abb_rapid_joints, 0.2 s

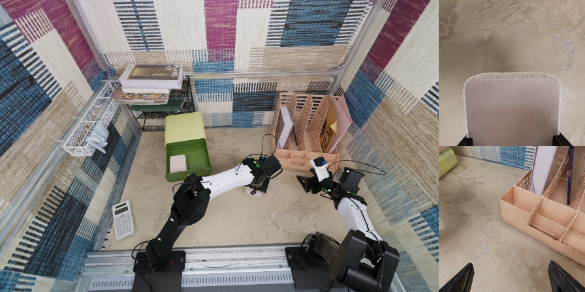R joints -29 60 30 -12 -46 -33, 298 -334 147, 79 38 -48, 42 -91 -1, 80. L joints -59 127 111 -56 -13 -34, 288 -112 91, 33 -15 -93, -40 -92 0, 60. Camera -128 55 880, 64 0 -77, -3 -100 -2
T_ROB_R: MoveAbsJ [-29.2,59.9,30.0,-11.7,-46.1,-32.6], vmax, fine, tool0;
T_ROB_R: g_MoveTo 79.6;
T_ROB_L: MoveAbsJ [-59.4,127.3,111.2,-55.7,-13.2,-34.2], vmax, fine, tool0;
T_ROB_L: g_MoveTo 59.8;

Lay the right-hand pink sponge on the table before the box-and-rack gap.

T_ROB_R: MoveAbsJ [-29.2,59.9,30.1,-11.7,-46.0,-32.6], vmax, fine, tool0;
T_ROB_R: g_MoveTo 80.1;
T_ROB_L: MoveAbsJ [-60.5,131.1,113.5,-53.3,-12.1,-32.0], vmax, fine, tool0;
T_ROB_L: g_MoveTo 56.7;
